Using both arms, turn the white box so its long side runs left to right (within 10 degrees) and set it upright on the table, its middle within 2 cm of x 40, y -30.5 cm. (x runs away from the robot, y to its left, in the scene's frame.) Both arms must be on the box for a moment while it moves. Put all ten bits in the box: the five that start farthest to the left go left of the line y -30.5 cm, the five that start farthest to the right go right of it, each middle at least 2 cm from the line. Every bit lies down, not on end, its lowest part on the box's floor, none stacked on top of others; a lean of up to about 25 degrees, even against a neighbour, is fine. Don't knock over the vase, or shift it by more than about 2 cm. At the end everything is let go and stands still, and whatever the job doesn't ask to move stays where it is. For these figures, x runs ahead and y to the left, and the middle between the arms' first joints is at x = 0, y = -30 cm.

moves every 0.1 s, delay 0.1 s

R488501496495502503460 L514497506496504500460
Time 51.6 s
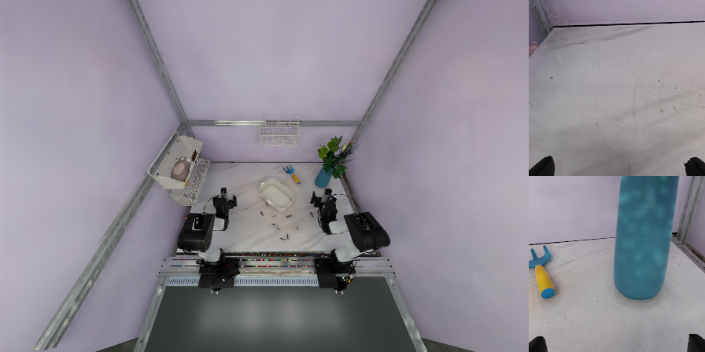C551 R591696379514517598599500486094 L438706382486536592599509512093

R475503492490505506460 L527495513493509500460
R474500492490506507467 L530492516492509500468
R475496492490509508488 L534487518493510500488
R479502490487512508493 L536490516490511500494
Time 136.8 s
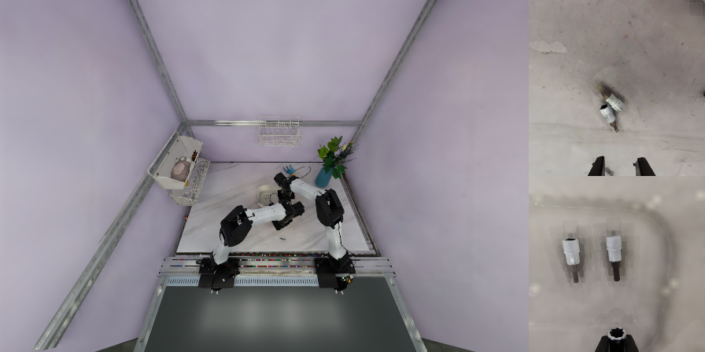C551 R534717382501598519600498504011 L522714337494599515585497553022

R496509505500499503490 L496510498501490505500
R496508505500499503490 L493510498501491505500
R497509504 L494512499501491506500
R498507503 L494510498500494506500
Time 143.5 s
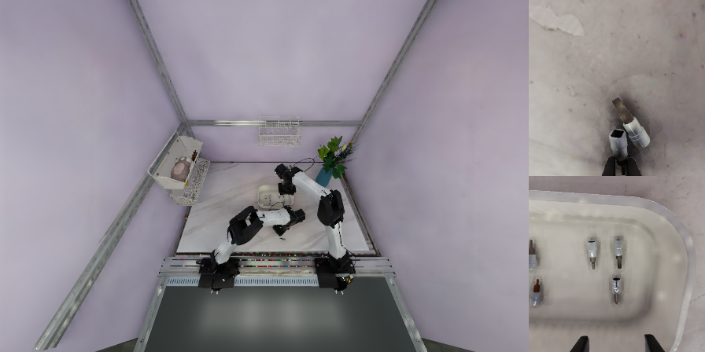C551 R534701384498598519600500506037 L520727335484598515572501570007

R499497501 L482462506498506500493
R499497501 L474457513498508499493
R499497501 L466457517498509499493
R503499489500495500500 L459464516498510501493
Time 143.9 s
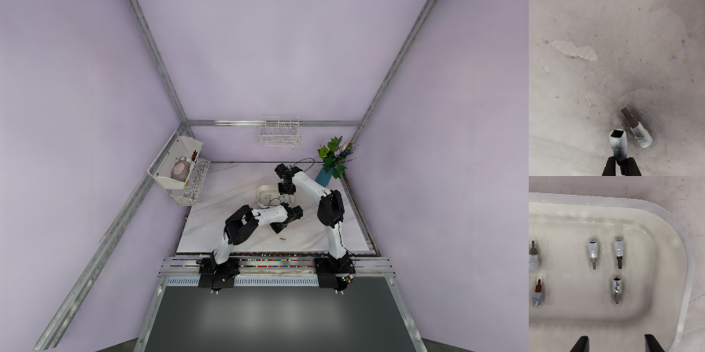C551 R533700384498598519600501506037 L516721338484598514575503567007

R506501476500490500500 L457472513497512502493
R509501466500485500500 L457475513497512502493
R509491462503483503500 L458475515498513502493
R503483463506481506500 L458474516499513501493
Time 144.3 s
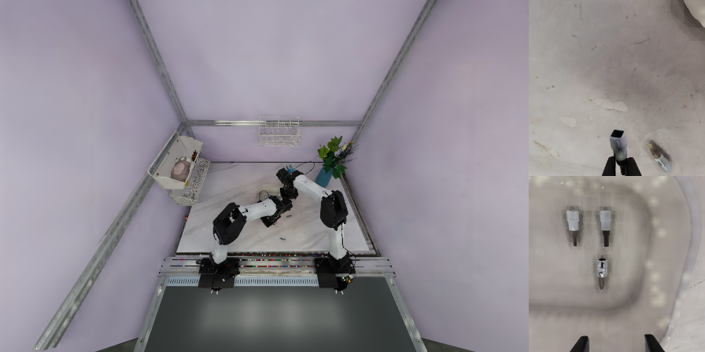C551 R538706376501599514599497513037 L503715343483598512579506561007

R501484462506480506500 L459475516499513501493
R499489461505480505500 L461474520500513502493
R499493460504480505500 L464474526500514502495
R499495460503481504500 L467475527500514502495
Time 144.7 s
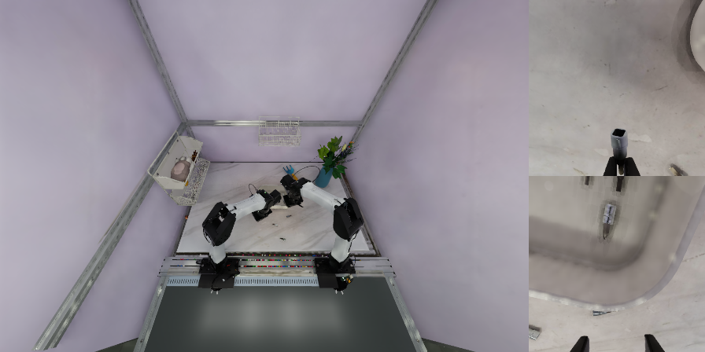C551 R540703363496599515595499531037 L491711350483598511584508554005

R496496459503481504500 L482475534500514502495
R492496458503480505500 L498472541501514501495
R491498458502481504500 L509474544502514501495
R488500458502481504500 L515484539500514503495
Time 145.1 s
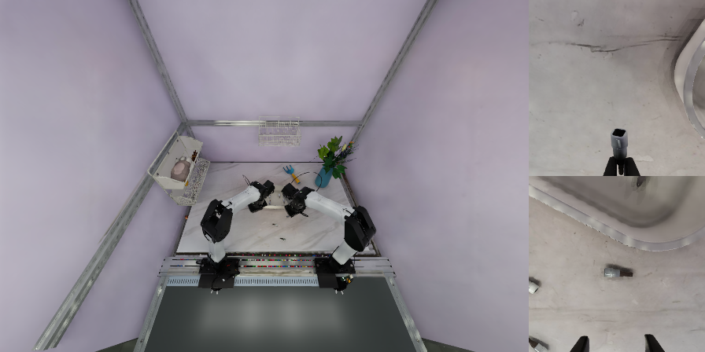C551 R539704349493599515588499548037 L487706361484598513589508545005

R485501459502481504500 L516489534498513505495
R485502461502482504500 L517489531499511505495
R484503462501481504500 L519490532499511505495
R483505462501480505500 L518492532499512505495
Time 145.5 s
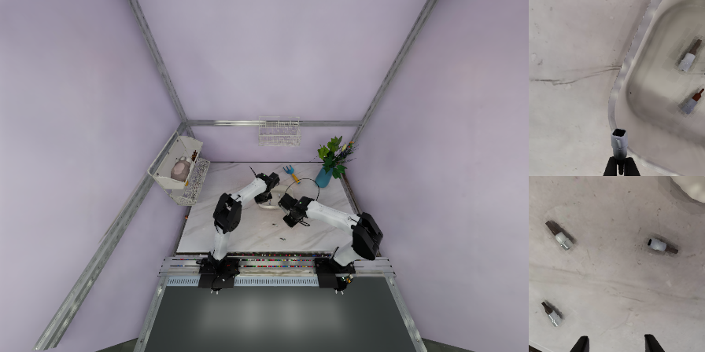C551 R535705335490599513576499565037 L495705373483598514593511535005

R486503471501483505500 L512493525499510504495
R487506473501482504500 L507501520499511505495
R487507474501480505500 L504505518499512506495
R487512473501476504500 L501511518500514505495
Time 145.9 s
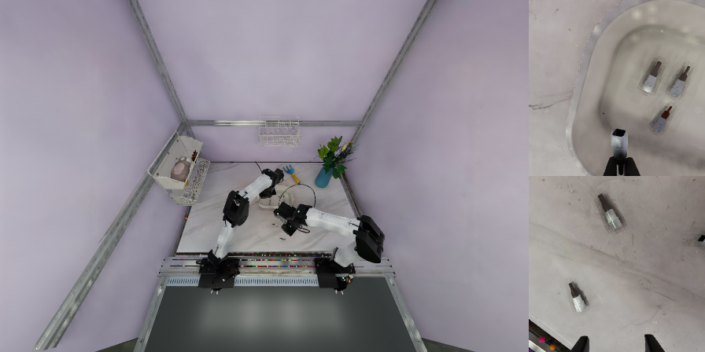C551 R531708326488599510563500578037 L501707381482597514595514526005

R488515475500474504500 L497516515500515505495
R490515483500473505500 L493516511501511503495
R491517487500472505500 L494515511502507502495
R494519491500476504500 L495514513503504500495
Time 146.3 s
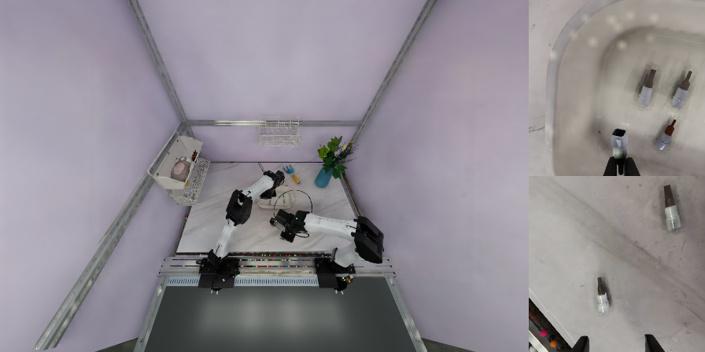C551 R528713319485599506543501590037 L501714383479597514597519514005

R495521493500481504500 L495512515504502499495
R496522494499487503500 L495512514504501499495
R496520495499492503500 L495511513504501500495
R496514496499495503500 L497506512503501500495
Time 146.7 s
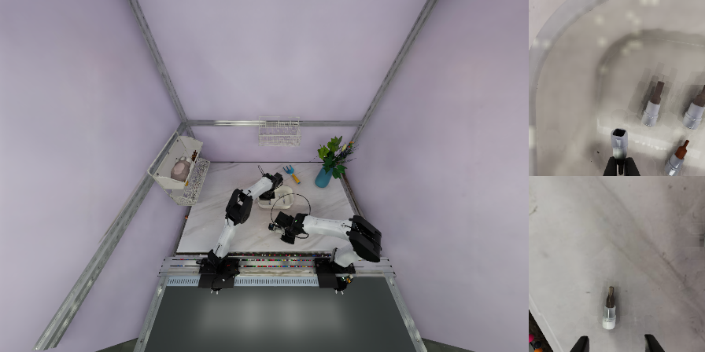C551 R528719317484599504527501596037 L500720384479597514597519513005

R497511496499497503500 L497505511503501500495
R498510496499498503500 L497505511
R499512495499499503500 L496505510
R500513495 L495505510
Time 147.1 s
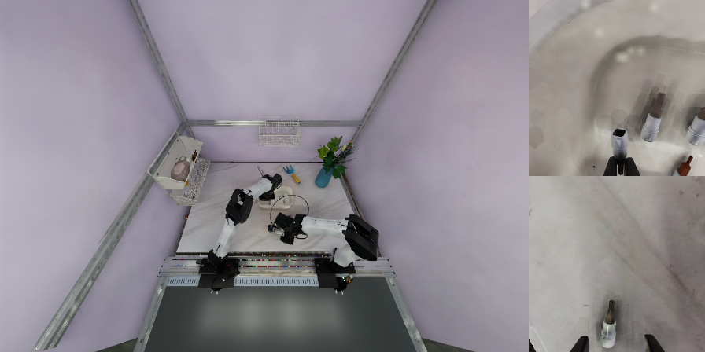C551 R527722317482598504524501597037 L500723385479597515597519512005

R500513495 L495506509
R499512495 L495505509
R500509495 L496503508
R500506495 L496500508
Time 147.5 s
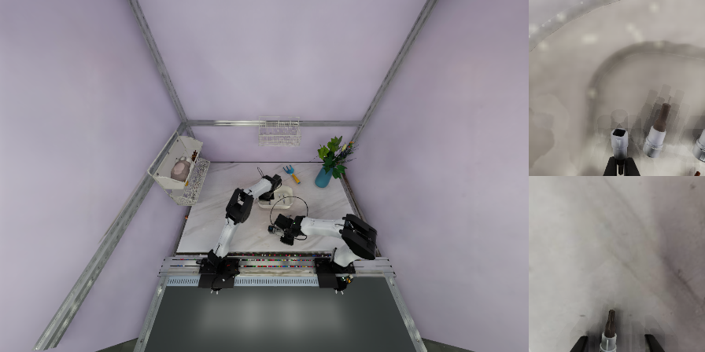C551 R527725317482598504524500597037 L499725386479597516597519512005

R500504495 L497498507
R501503495 L497498507
R501503494 L497498507
R502504494 L497498507
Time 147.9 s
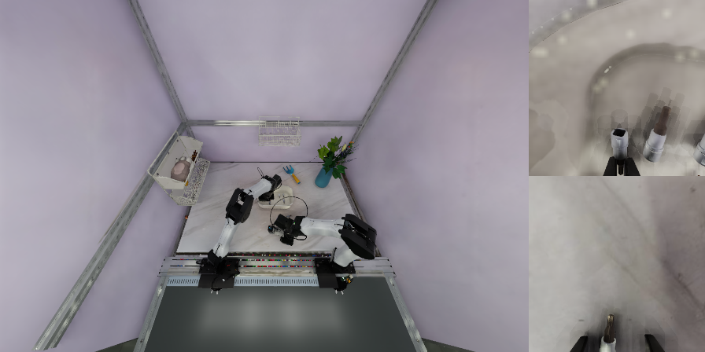C551 R527725317481598504524500597037 L499725386479597516597519512005

R502503495 L497498506
R502503495 L498498505
R502503495 L499498503
R502503495 L501498502
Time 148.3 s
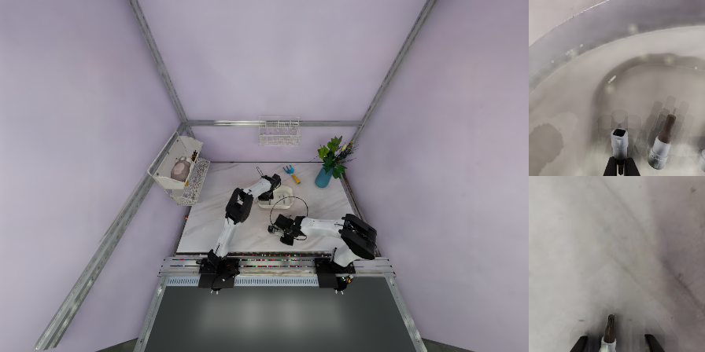C551 R527725317481598504524500597037 L498725387479596517597519512005

R502503495 L501498501
R502503495 L501498501
R502503495 L501498501
R502503495 L501498501
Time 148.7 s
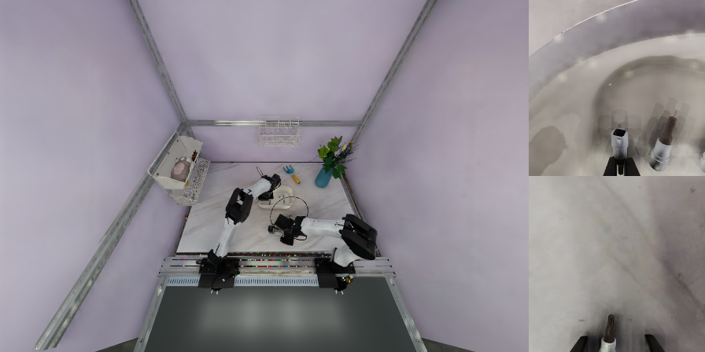C551 R527725317481598505524500597037 L498725388479596517597519512005

R502503495 L501498501
R502503495 L501499500
R502503495
R502503495
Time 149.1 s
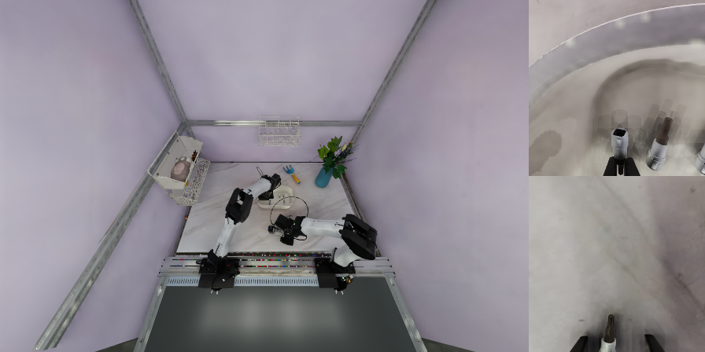C551 R527725317480598505524500597037 L498725388479596518597519512005

R502503495
R502503495498499500463 L500499499500500500519
R502503495498499500463 L500498499500500500519
R503503498499499499483 L503484496500500500514
R504503498499500498491 L507470493
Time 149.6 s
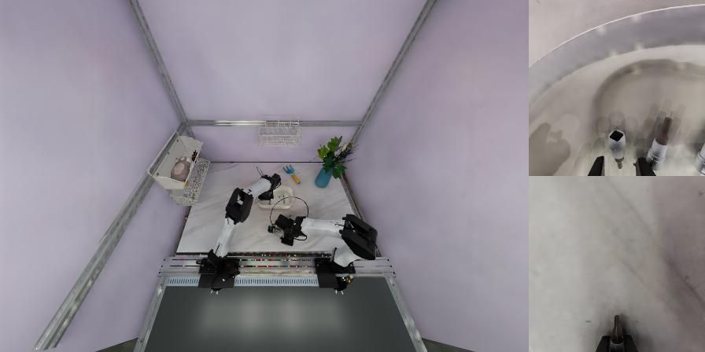C551 R526725316479598503524502597010 L498725388479596518597519512022

R504503498499500498491 L506471493
R505487501500504498491 L507462490500502500500
R507471505501509498491 L509454485499504500500
R513460519502517498491 L504448479500510499500
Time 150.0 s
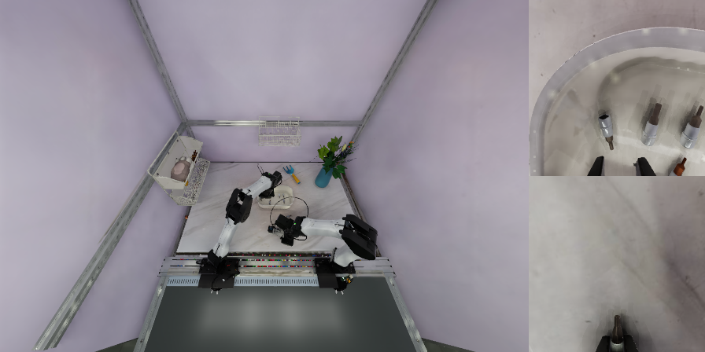C551 R527725316480598502524503597010 L500718388479596517597519511023

R514451535504523500491 L496448473500516497500
R514454546506525501491 L483461466499519498500
R518462546506525500491 L478471466500520497500
R517471536505520499491 L483482474501518495500
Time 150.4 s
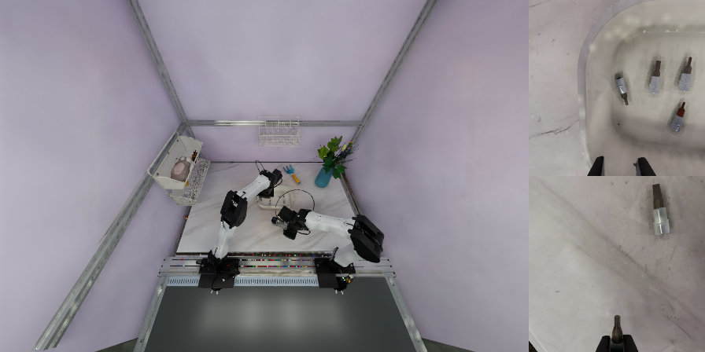C551 R532716325483598506542502591010 L497706380481596519598520498023

R516472537505519499491 L485490478501518494500
R515471541505520499491 L484493482502518493500
R512473540506519500491 L485494484502516493500
R511476542505519499491 L487493481502517493500
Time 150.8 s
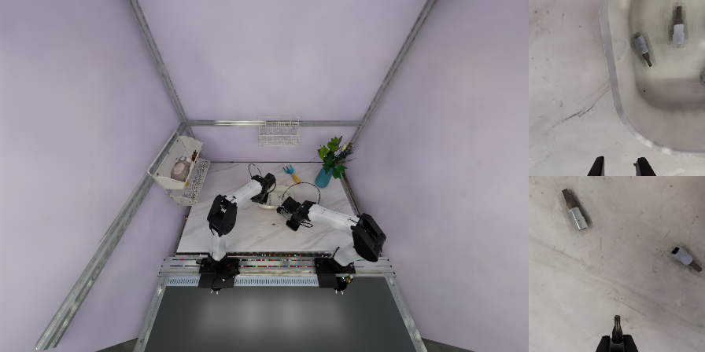C551 R537710336486598511559499581010 L489705371484597519596519481023

R511480542504520498491 L489494479503519492500
R510481541504519498491 L491496479503517493500
R507480544505520498491 L500497477502518493500
R506480545505520498491 L510499476502518492500
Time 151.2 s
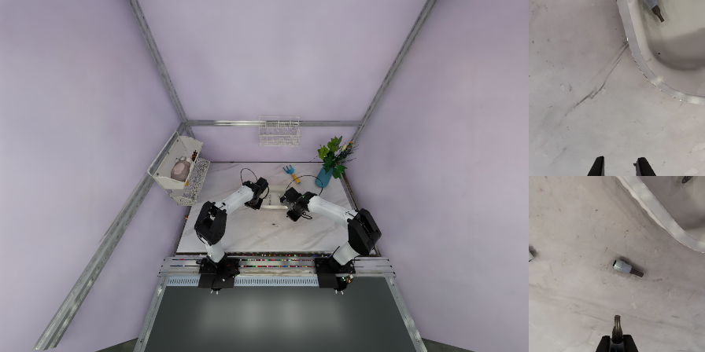C551 R541707347490598514572497570010 L483705363489597520593517466023

R504481543505519498491 L514502477502517493500
R503482545505520497491 L523503478501518493500
R502483546505522497491 L533502482502519492500
R501485542505520497491 L533501486502517492500
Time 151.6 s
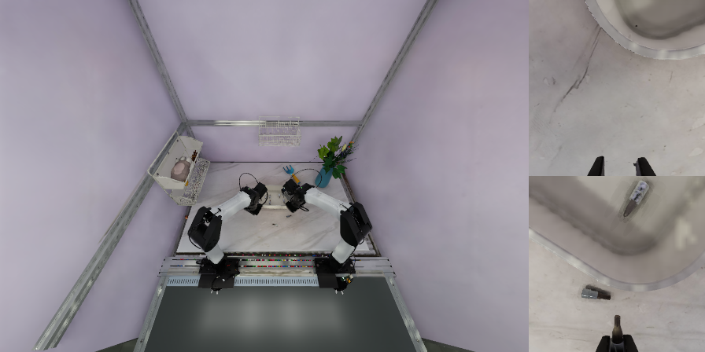C551 R541705360495598517582495557010 L485707356494598520587515452023

R501486543505522497491 L534502486501518493500
R501487544504524496491 L536502488500519493500
R501487537504521497491 L529501490500515494500
R503491536504523496491 L530504490499517494500
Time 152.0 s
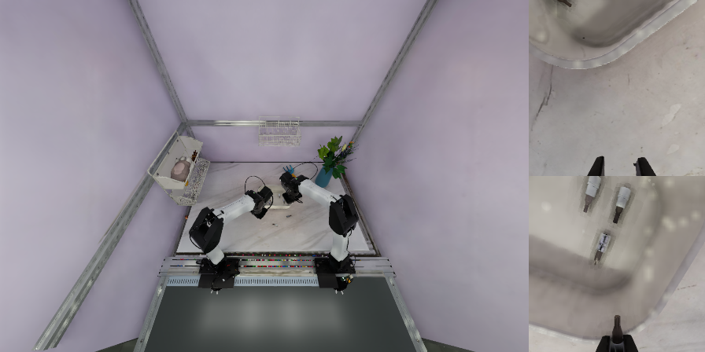C551 R539704374500598519591492541010 L494708352500598521577513438023

R505493533503525495491 L532505490499519494500
R503499535504528495491 L537506489498522494500
R504505532504530494491 L539505489498524494500
R509510519503531494491 L537504490498524493500
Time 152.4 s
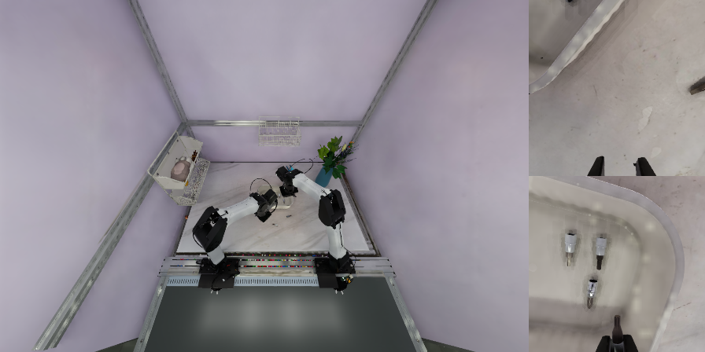C551 R538706384507598520597489521010 L502711349504598518565511425023

R510511512503531494491 L536502491498525492500
R510511507504525495491 L534502491498525493500
R508510507504518496491 L533502491498526493500
R506509507505512497491 L531503491497526493500
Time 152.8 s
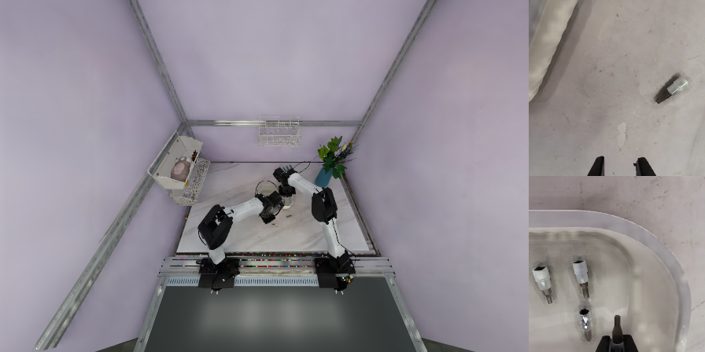C551 R539713387515598515599485497010 L510714346509599514547508412023

R505511507505508497491 L529503491497526493500
R505513507505505497491 L527504492497526493500
R504513508505504497491 L526504491497525493500
R503508509505504497491 L522502492498520494500
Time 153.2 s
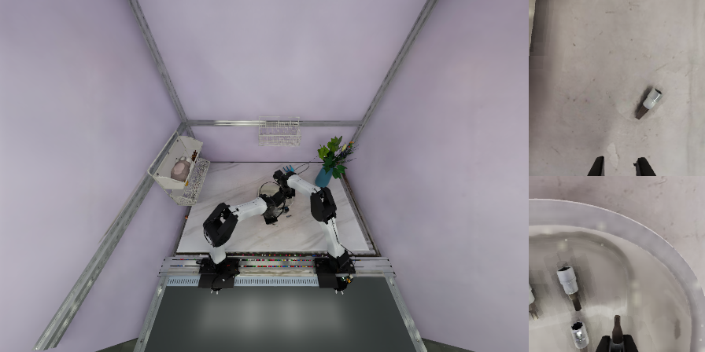C551 R540718386517597514598484492010 L515716344513599508526505404023

R503506510505503497491 L519502493498518494500
R504505509504503497491 L517501493497518494500
R504505508504503497491 L516503494497518494500
R504506507504503497491 L514504494497519494500
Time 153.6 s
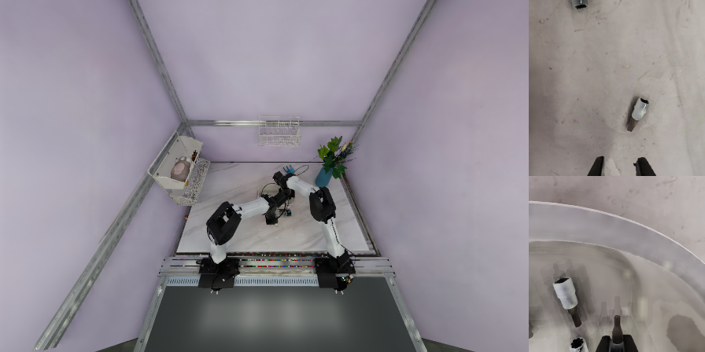C551 R540721387517597515598484491010 L517718342514599504510503401023

R504507507504503497491 L511504494496519494500
R505506507504503497491 L511503495496518494500
R505502508504503497491 L511500495497513494500
R504499508504503497491 L509498496498508494500
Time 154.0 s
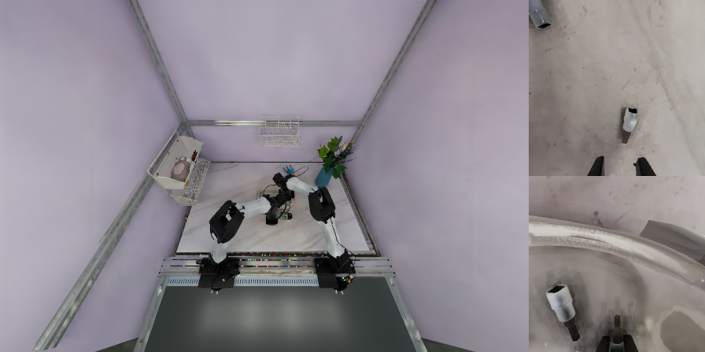C551 R540724387517597515598484491010 L519721341514599500493501400023

R504499507504502497491 L508496496498504494500
R504499507504502497491 L508496496498503494500
R504499507504503497491 L508496496498502494500
R504499507503502497491 L508496497498501495500
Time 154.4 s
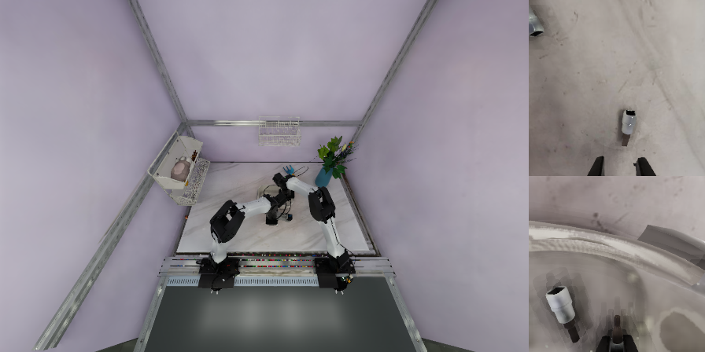C551 R540724387518597516598484490010 L519721341515599499489500401023

R503499505502502498491 L506497497498501495500
R502499503 L504497498498500497500
L502498499
L501498499
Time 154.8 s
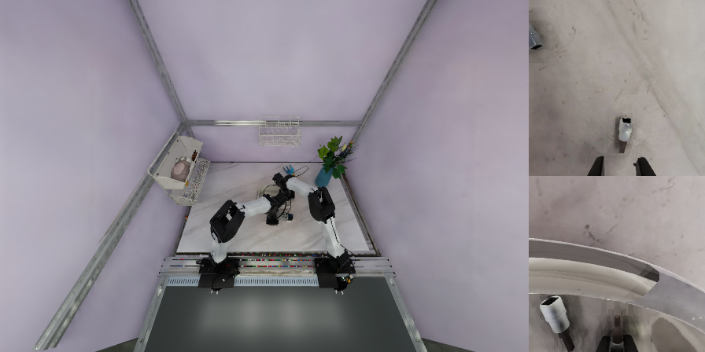C551 R541724388520596518598482488010 L521721340519598496488499401023

hold
hold
hold
hold
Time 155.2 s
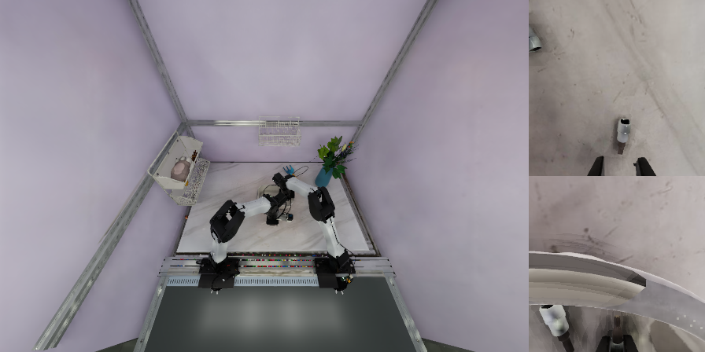C551 R541724389521596518598481488010 L521721340519598496488498401023

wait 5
R499500500500500501514 L503503499501506499500
R499500500500500501509 L506508498501511499500
R499486500500500501507 L506513497501513499500
R497474499 L504518497500512500500
R498462499 L503522497499508501500
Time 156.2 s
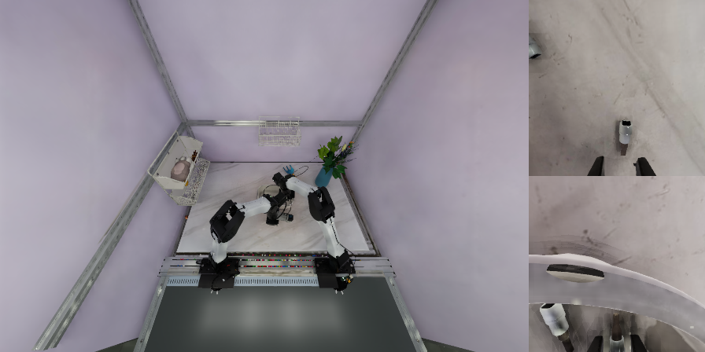C551 R541723389521596518598481488019 L522720340520598497482500402023

R500458497 L501524495498506502500
R503460494 L499523494498504502500
R504470492 L498520493498503502500
R504473491 L498518493497503502500
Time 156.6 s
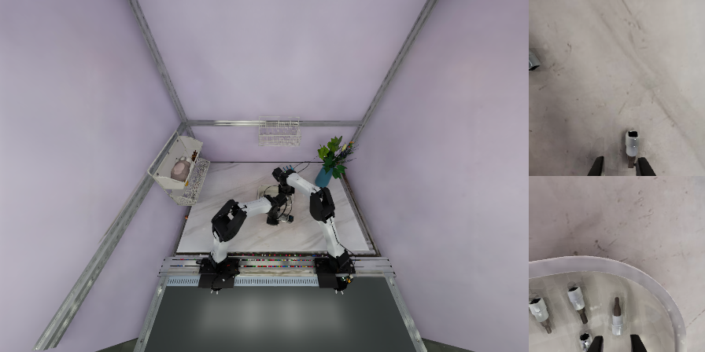C551 R540713391519596520598483488019 L522723341521598497478502403023

R504475491 L498516493497503502500
R503473494 L498515493497503502500
R502474495 L497515493497502502500
R503479494 L497515492497502503500
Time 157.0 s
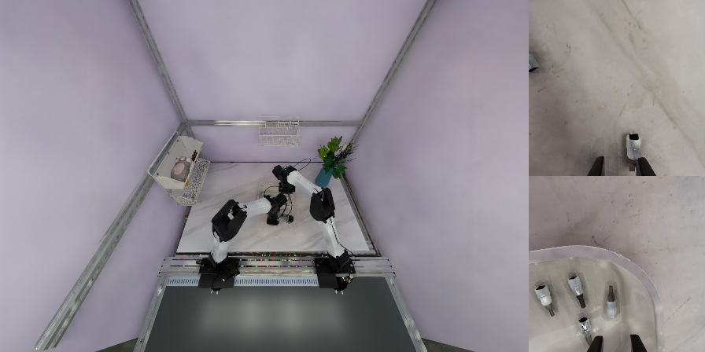C551 R540708391520596519598482488019 L523724341521598497477502403023

R503482493 L497513493497502503500
R503483494 L498508495
R502482495 L500503497
R502484495
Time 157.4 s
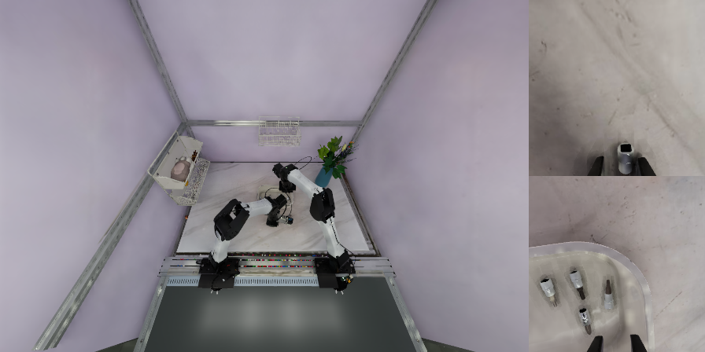C551 R540704391520596519598482488019 L522727339519598495476499403023

R502489495
R502493495
R502495495
R502496496
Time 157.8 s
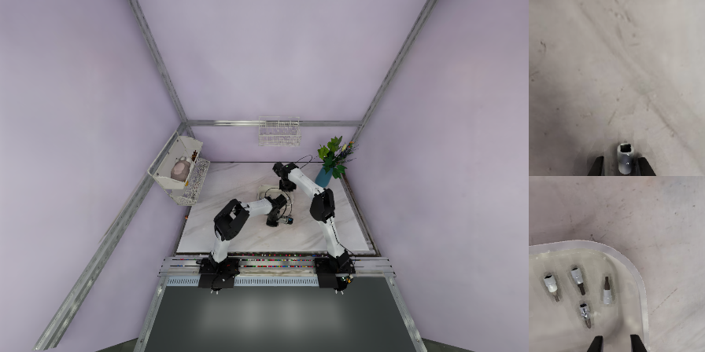C551 R540701390520596519598482488019 L522727339519598495475499403023

R501496496
R501496496
R501496497
R501496498
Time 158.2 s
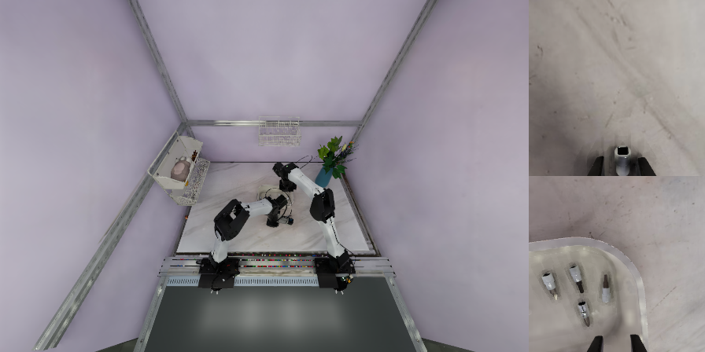C551 R541701390520596518598482488019 L522727339519598494475499403023

R501496499
R500496499
R500496500
R500496500
R500496500
R500496500
R500496500
R500496500
R500496500
R500496500
R500497500
R500497500
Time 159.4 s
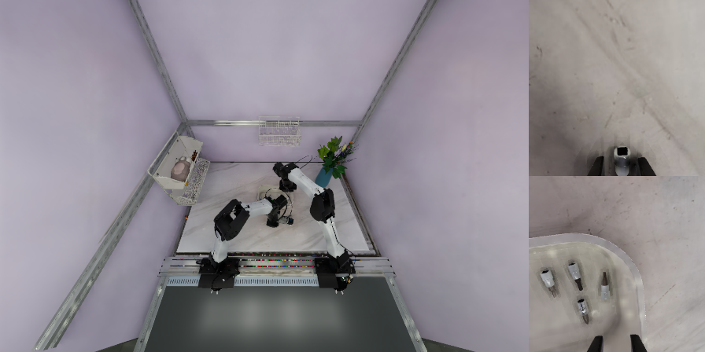C551 R541701389520596518598482488019 L522727339519598494475499403023

hold
hold
hold
hold
R500500500500500499516 L500500500500500500477
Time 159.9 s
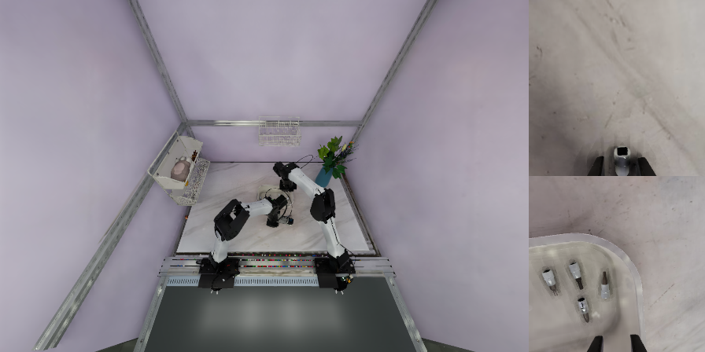C551 R541700389520596518598482488019 L522727339519598494475499403023

R500499500500500500516 L499500500500500500477
R500500501500500500509 L499500500500500500491
R500501501 L500500500500500500491
R506502493501504501500 L498486500500495500491
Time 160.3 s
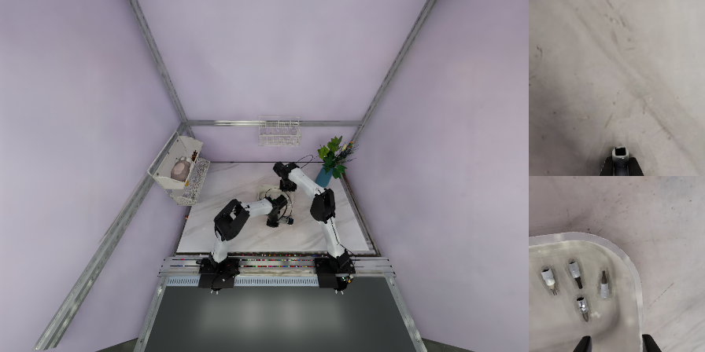C551 R541700389520596518598482488034 L522727339519598494475499403009

R513503485502509503500 L497473501500491500491
R520504476502512504500 L489464506501483500491
R522502475504515505500 L483456512502478499491
R522503477506516506500 L477454520504473499491
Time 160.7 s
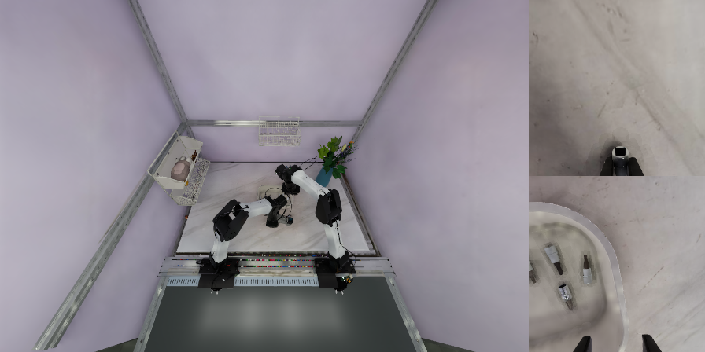C551 R546700382521597516597482481034 L520725338518598493482496402009

R522507476506516506500 L472459524504471499491
R517510474506516506500 L468467523503471501491
R512512472506517506500 L466471522503471501491
R500514472506517506500 L465473522502471501491
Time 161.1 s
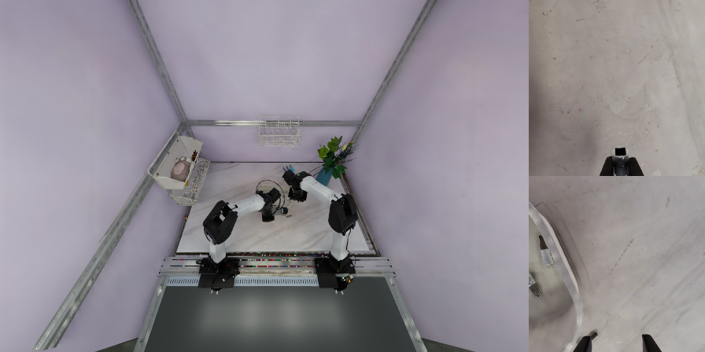C551 R555700371520597517593487466034 L512715345519598499509497400009

R490515471506517506500 L465474522503471501491
R479516474506516505500 L467475525502472502491
R474517477506516505500 L470475527503472502491
R475516482506518504500 L479474534503472502491
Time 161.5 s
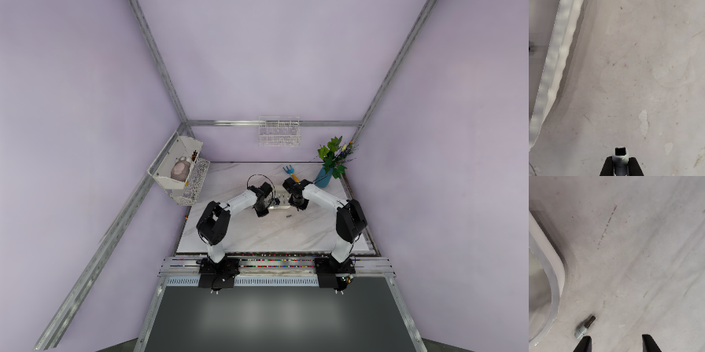C551 R553703362518596520587493452034 L502711352517598503536496407009

R477516485506519503500 L487473539504471501491
R480515487506519502500 L498477540503471501491
R483517488505519501500 L503486537501471502491
R488520490505518499500 L507492533500471503491
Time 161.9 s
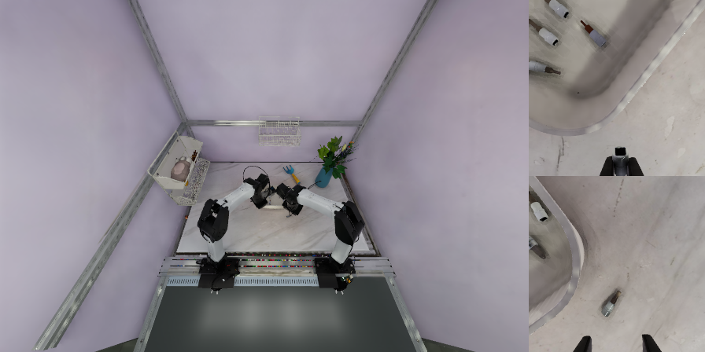C551 R544704357515596524579503438034 L500704365516598509559498420009

R491523491504518498500 L509493531500470503491
R493527492504518496500 L509494528501469503491
R495528493504518496500 L509495527501469503491
R497529495504518495500 L507499523501469503491
